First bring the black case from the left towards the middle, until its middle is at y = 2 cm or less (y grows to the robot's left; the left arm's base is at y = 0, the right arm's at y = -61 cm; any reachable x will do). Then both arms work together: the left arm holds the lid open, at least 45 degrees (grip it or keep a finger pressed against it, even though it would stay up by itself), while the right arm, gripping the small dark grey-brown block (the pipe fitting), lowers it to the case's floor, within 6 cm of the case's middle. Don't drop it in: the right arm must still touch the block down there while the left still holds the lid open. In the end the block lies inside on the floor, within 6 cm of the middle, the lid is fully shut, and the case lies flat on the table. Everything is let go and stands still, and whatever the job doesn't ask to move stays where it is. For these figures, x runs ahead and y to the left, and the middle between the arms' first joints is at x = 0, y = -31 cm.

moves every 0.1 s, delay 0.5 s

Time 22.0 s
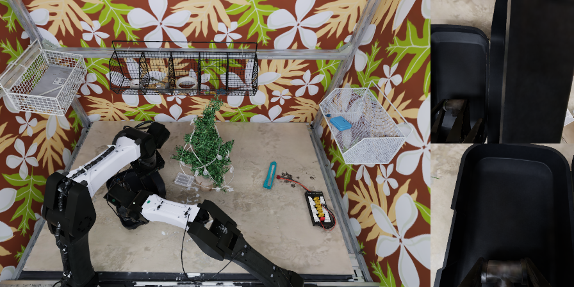C551 R421716350462578549579499562046 L439693371481596523581502559045

R503514501497498499500 L499503498
R503514501497498499500 L499503498
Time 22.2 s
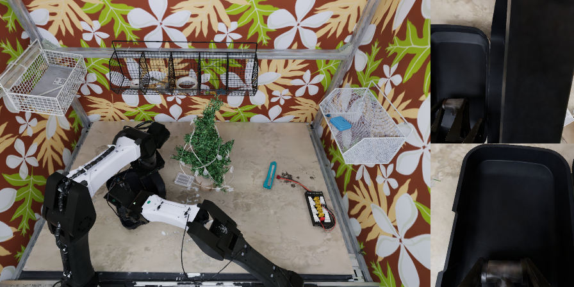C551 R421716350462578550579499562046 L439693371481596523581502559045

R503513501498498498500 L499503499
R504513499498498497500 L499503499
R505513498498499497500 L499503498
R505513498498499497500 L499503499
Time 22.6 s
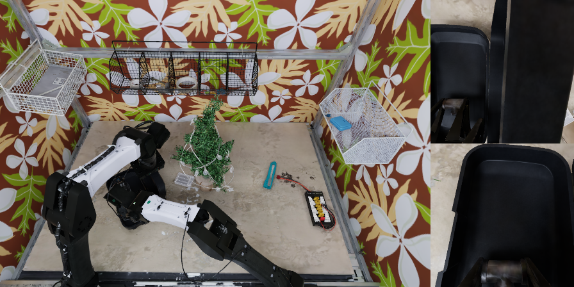C551 R420716350462578549579500562046 L439693371481596523581502559045

R505513498498500497500 L499503498
R506513498498500497500 L499503498
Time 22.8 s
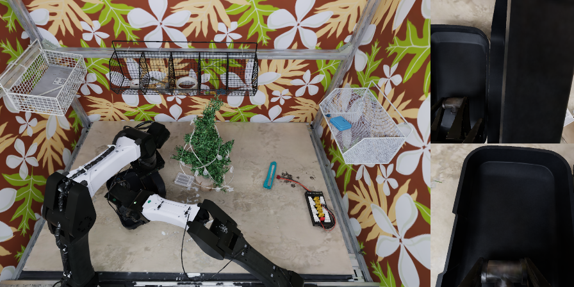C551 R420716351460578549578501562046 L439693371481596523581502559045

R506513497498500496500 L499503499
R504509498499500498522 L499503499
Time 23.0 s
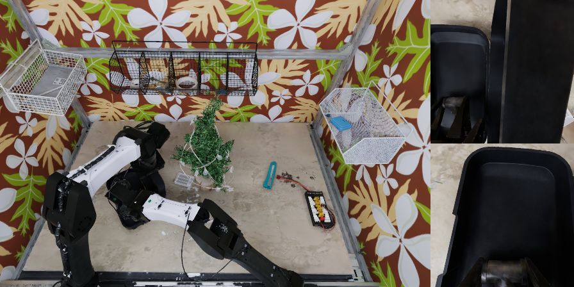C551 R420716351460578548578501563046 L439693371481596523581502559045

R502504499499500499522 L499503498
R502501499499500499514 L499503499
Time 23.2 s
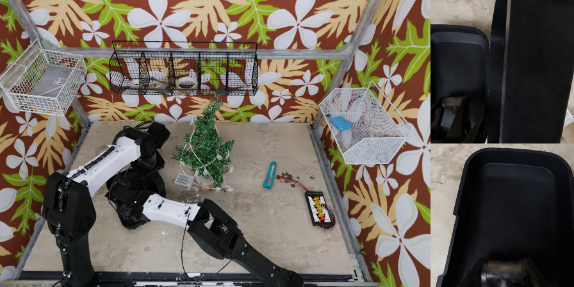C551 R420716351460578549578501563046 L439693371481596523581502559045

R499493500 L499503499
R500483500 L499503498
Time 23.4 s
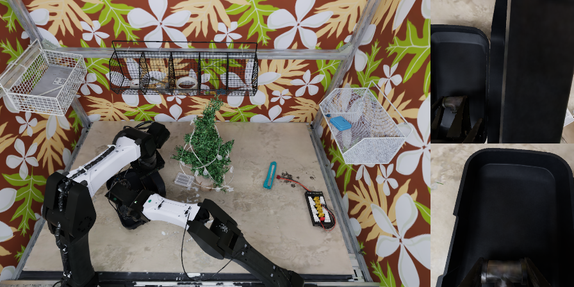C551 R420716351460577549578501563046 L439693371481596523581502559045

R500473501 L499503498
R505462494 L499503498
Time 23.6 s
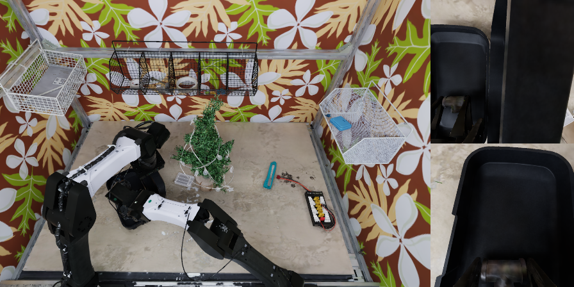C551 R420717351461578548578500563066 L439693371481596523581502559045

R509453487 L499503499
R516446480 L499503498
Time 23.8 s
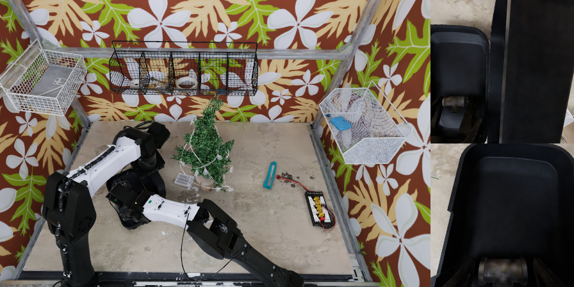C551 R420717351461578548578500563066 L439693371481595523581502559045

R512446485502500503500 L499503499
R511448477502500505500 L499503499
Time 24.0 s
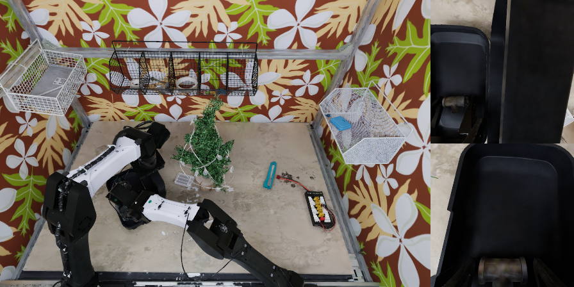C551 R421717351461579548578500563066 L439693371481595523581502559045

R513459467502500504500 L499503499
R518469458 L499503499
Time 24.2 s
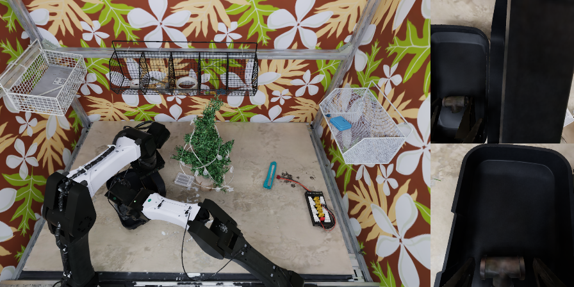C551 R423715350463581547578499563066 L439693371481595523581502559045

R510468468503501504500 L499503499
R505466469504501506500 L499503498
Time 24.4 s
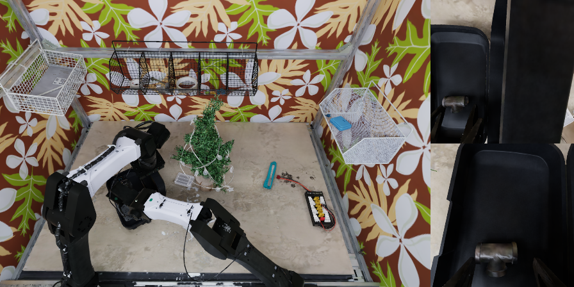C551 R426710348463581546577499563066 L439693371481595523581502559045

R505465470504502507500 L499503498
R510468463504502506500 L499503498
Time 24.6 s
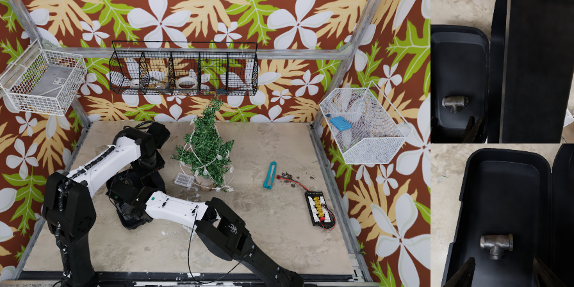C551 R428708345464581546577499564066 L439693371481595523581502559045

R505468470504502507500 L499503498
R504469469504502507500 L493499498502501497525
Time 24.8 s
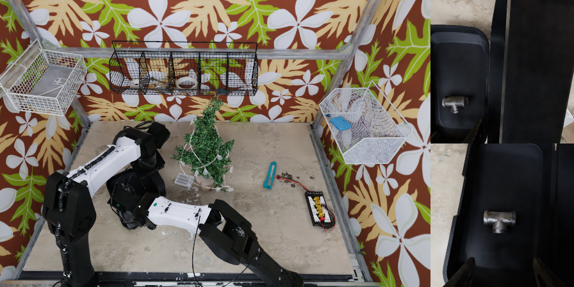C551 R432709337466583543576497565066 L439693371481595523581502559045

R506470469503503507500 L487495498504503494525
R510472463503503506500 L484489499507505490515
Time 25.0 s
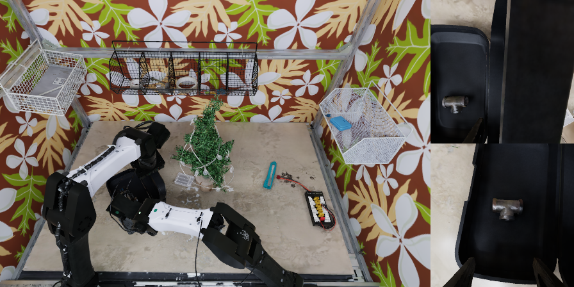C551 R433708333465583544576497565066 L439693371481595523581502559045

R507472470503503506500 L487486501507505490500
R502472483503503506500 L480484495509505489521
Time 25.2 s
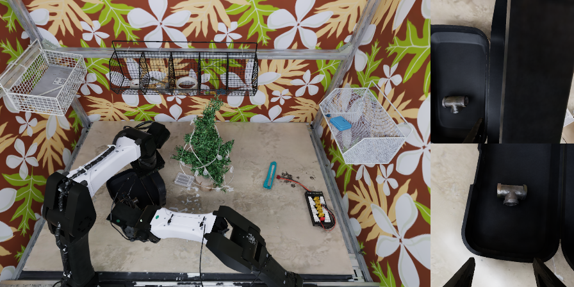C551 R435707326465583543575497566066 L439693371481595523581502559045

R501473497503504506500 L474482487510504487521
R502475503503504505500 L469478482513504485511
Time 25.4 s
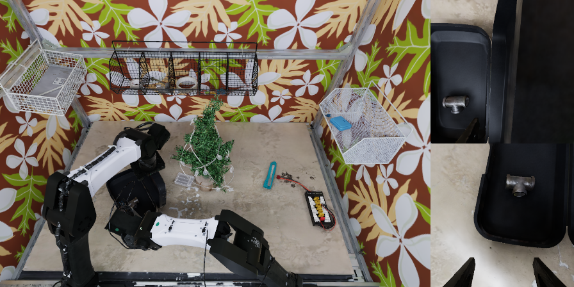C551 R436707321465583543575497566066 L438695369481596523580502559070

R502476504503504505500 L467481481513504485500
R502476503503503505500 L469485483514505484500
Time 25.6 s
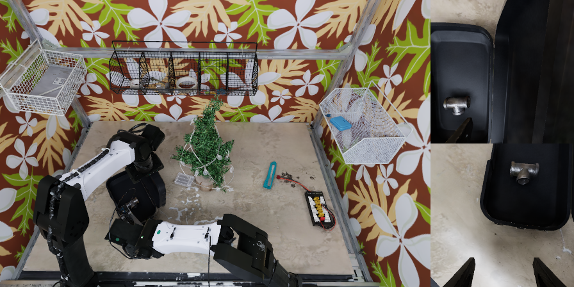C551 R438706314464583543574497567066 L435694369486596525581496559070

R502476503503503505500 L470488485515505485500
R502476503503503505500 L472495487514506488500
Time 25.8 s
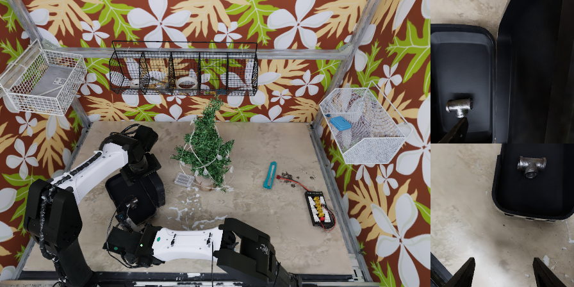C551 R437706313463583543574498567066 L430694365492596528580489559091

R501475504503503505500 L475499490513507491500
R500474504504503505500 L478501494514508493500
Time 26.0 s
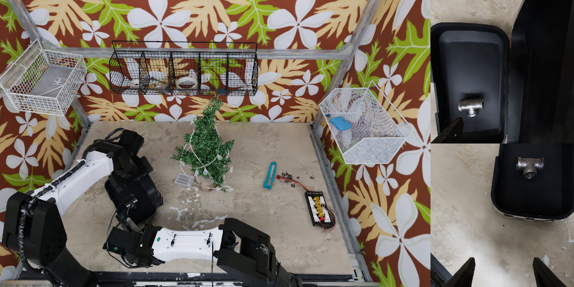C551 R438706313464583543575498567066 L425693361497595531579483560091

R500474503504503505500 L481505498514508495500
R500474503503503505500 L483509501514508497500
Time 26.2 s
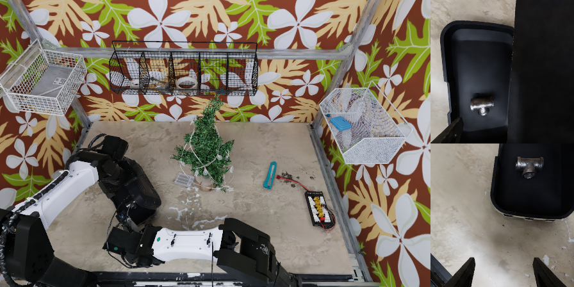C551 R438706313464583543575498567066 L416695355504594533575475561091

R500474503503503505500 L488504507514509498500
R500474503503503505500 L493502514515509499500
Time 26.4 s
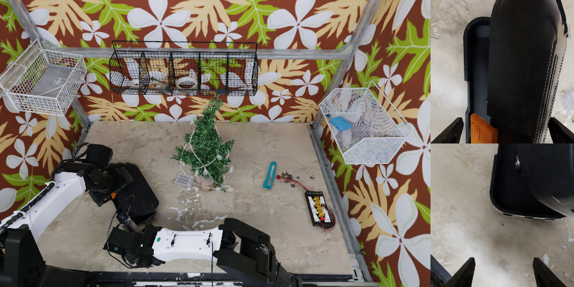C551 R438706313464583543575498567066 L412698351506594533574473562091

R500474503503502505500 L493507513513507501500
R500474503503502505500 L494508512511505502500
